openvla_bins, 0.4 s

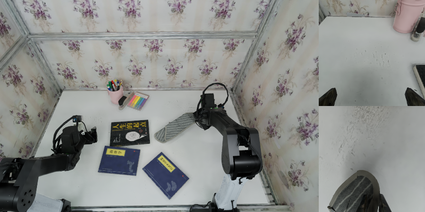R 219 73 991, 1 16 99, 55 82 -14, 13. L -373 118 937, -8 -39 92, 100 -5 7, 93. Camera 876, 1 -65 -76

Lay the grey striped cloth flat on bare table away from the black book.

167 131 153 131 130 134 0 128 128 128 128 128 128 255
